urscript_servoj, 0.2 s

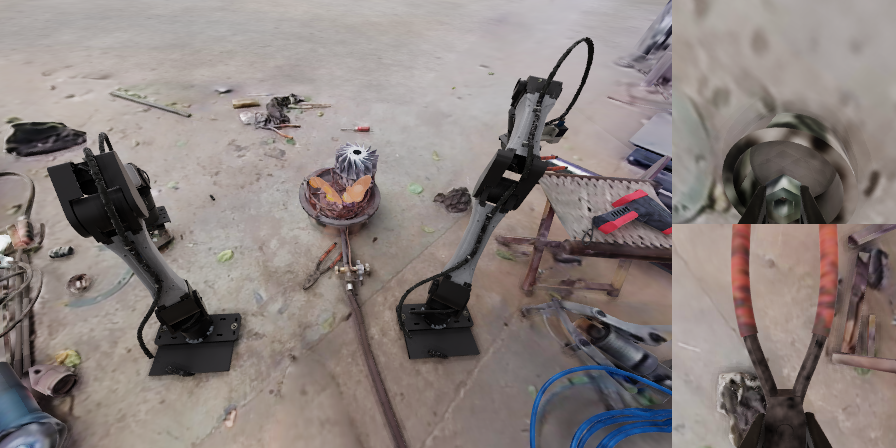R joints -31 130 149 -93 23 54, 362 -608 248, 3 -47 -88, -100 -3 -2, 25. L joints 30 105 68 -45 -11 -2, 291 512 44, 3 23 -97, 53 -83 -18, 22. Camera -256 0 715, 65 -7 -76, -7 -100 3
servoj([-0.5476, 2.2603, 2.6074, -1.6234, 0.3959, 0.9408]) # right
rq_move(185) # right
servoj([0.5168, 1.8239, 1.1845, -0.7857, -0.1852, -0.0295]) # left
rq_move(195) # left

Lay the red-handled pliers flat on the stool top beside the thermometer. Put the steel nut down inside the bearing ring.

servoj([-0.5583, 2.0848, 2.5603, -1.5907, 0.3382, 0.8119]) # right
rq_move(223) # right
servoj([0.5380, 1.8730, 1.1698, -0.7333, -0.1813, -0.0274]) # left
rq_move(224) # left
